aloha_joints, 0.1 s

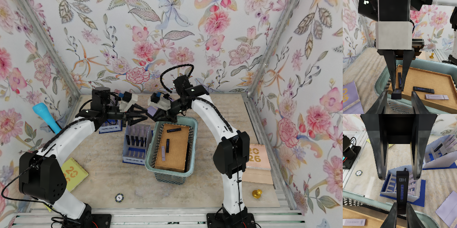R joints 25 117 119 -65 -51 -56, 365 11 256, -7 83 -56, 100 7 -2, 12. L joints -14 94 78 -16 68 29, 359 55 290, 9 -98 -20, -100 -9 2, 34. Camera -123 -61 884, 63 0 -78, 0 -100 -1
[-0.237, 1.649, 1.359, -0.275, 1.187, 0.511, 0.36, 0.440, 2.043, 2.076, -1.138, -0.894, -0.969, 0.13]

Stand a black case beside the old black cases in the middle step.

[-0.240, 1.662, 1.360, -0.257, 1.181, 0.509, 0.36, 0.438, 2.041, 2.081, -1.147, -0.898, -0.986, 0.08]
